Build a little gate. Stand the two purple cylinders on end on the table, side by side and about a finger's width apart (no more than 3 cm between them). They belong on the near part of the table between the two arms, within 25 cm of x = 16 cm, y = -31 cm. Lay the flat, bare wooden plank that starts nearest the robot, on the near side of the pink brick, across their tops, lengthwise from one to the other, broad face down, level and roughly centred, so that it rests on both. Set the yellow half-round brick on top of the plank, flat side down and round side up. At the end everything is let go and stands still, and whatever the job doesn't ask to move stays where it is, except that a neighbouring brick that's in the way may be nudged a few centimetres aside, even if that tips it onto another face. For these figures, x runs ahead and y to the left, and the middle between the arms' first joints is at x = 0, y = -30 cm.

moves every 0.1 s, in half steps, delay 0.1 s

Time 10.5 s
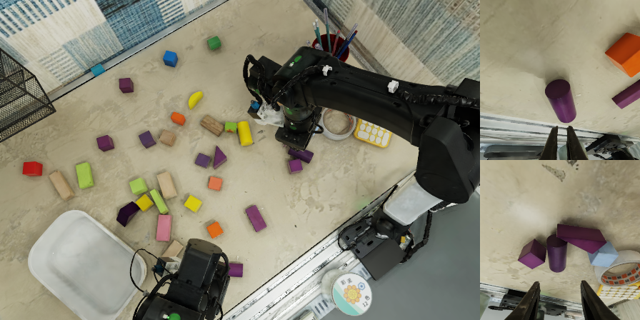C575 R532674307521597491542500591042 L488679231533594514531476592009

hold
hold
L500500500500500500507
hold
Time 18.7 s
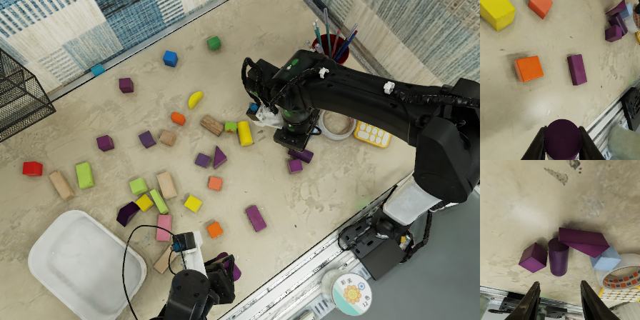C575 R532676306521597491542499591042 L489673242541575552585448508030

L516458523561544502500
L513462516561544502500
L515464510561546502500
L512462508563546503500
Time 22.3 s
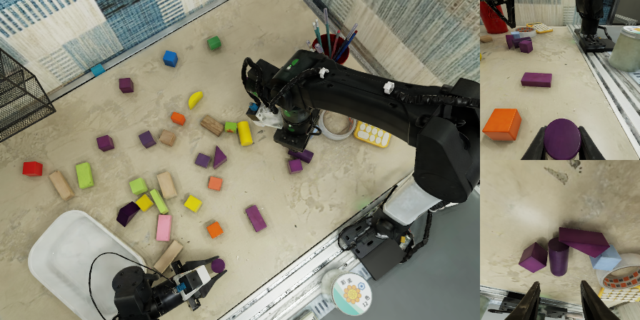C575 R532676306521597491542499591042 L487681240583531546548500412030

L500494500
L500496500
hold
hold
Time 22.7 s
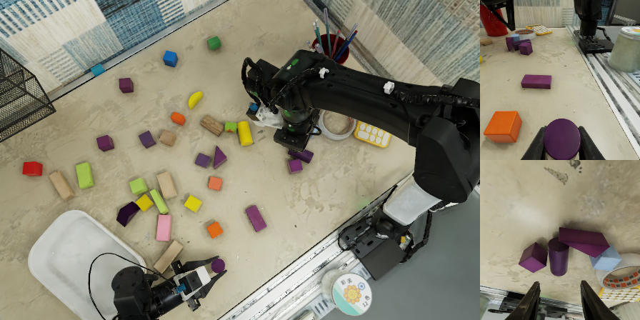C575 R532676306521597491542499591042 L487680240584531546548501412030

hold
hold
R502512497
R503526495
R502538497 L500502500
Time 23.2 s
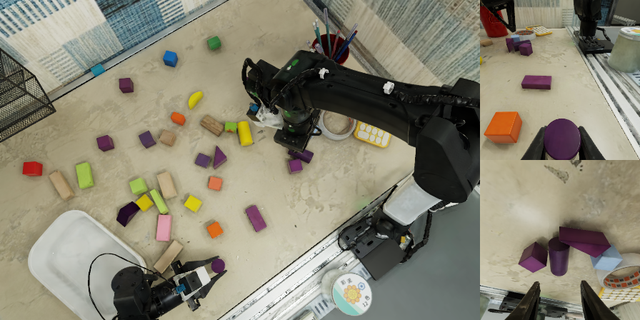C575 R533677305522597490542500591042 L487680240584530546548501412030

R493542503
R489542510504500505500 L500504500
R485540512506500506500
R485534512506500506500
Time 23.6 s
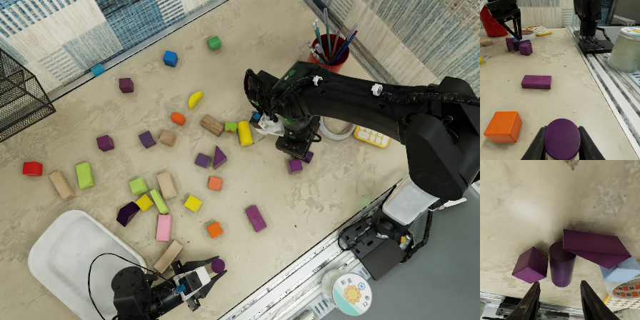C575 R534683304524597489542500591042 L487680240584530546548501412030

R485530512506500506500 L500504500
R481522514506502506500 L500504500
R478522515506502506500 L500506500
R480526513504502505500 L500506500
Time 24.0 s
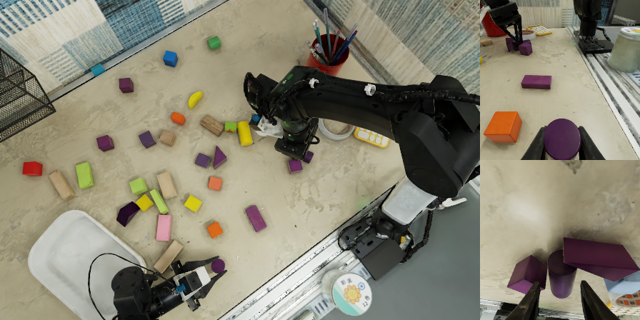C575 R534685304523597489542500591042 L487680240584530546548501412030

R478530515504500505500 L500504500
R481534514504500505500
R485538512506500506500
R485540512506500506500
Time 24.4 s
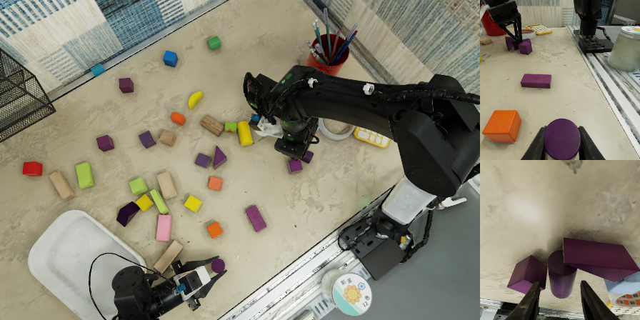C575 R534685304524596488542500591042 L487681240584530546548501412030

R488544511506500506500
R489546510506500506500
R489546510506502506500
R489546510506500506500
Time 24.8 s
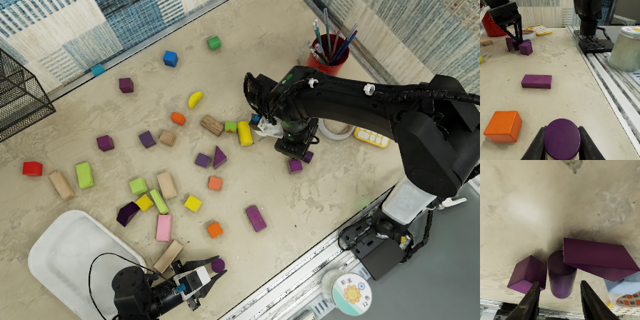C575 R534685304523597489542500591042 L487680240584530546548501412030

R489546510504500505500
R489546510504500505500
R489546510
R489546510
R489546510
R488546511
R489546510
R489546510
R489546510
R489546510
R489546510
R500500500500500500500
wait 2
R499502502
R499502502
R498504503
R498504503
R497504501
R496504502
R498504503
R499504502
R499504502
R491502506503500502495
R486500510506502506495
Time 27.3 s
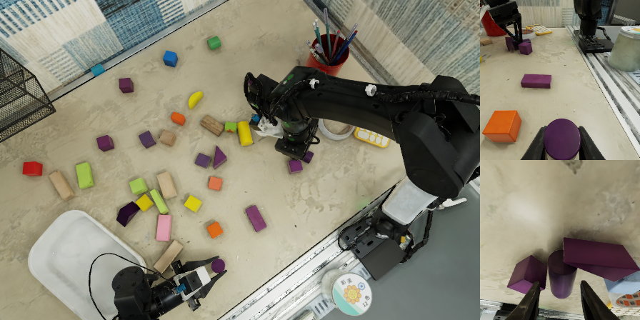C575 R534685304523597489542501591040 L487681240584530546548501412030

R483500515506502506500
R479500517506502506500
R478502519506502506500
R478506519506502506500
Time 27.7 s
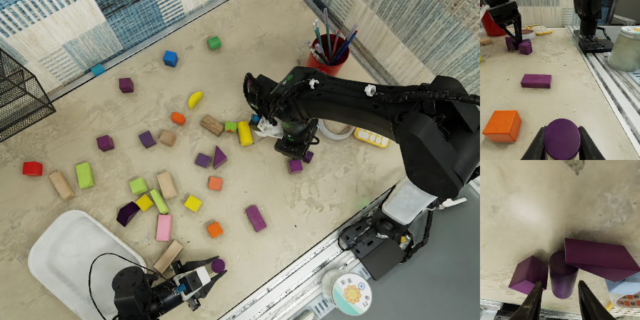C575 R533685304523597489542500591037 L487681240584530546548501412030

R479510517506502506500
R480514516506502506500
R479520517506502506500
R479524517506502506500
R483530515506502506500
